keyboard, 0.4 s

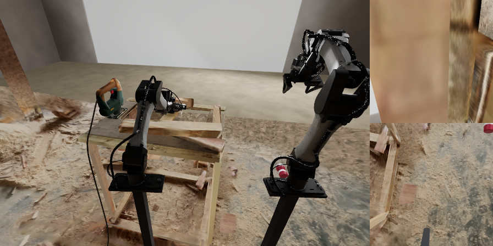R 485 288 765, 3 89 45, 100 -1 -4, 94. L -88 537 1166, 19 32 93, -9 95 -31, 61. Camera 1292, 0 51 86, 100 0 0

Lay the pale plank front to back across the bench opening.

L> d3 r58 s79 k16 e1 l1 z33
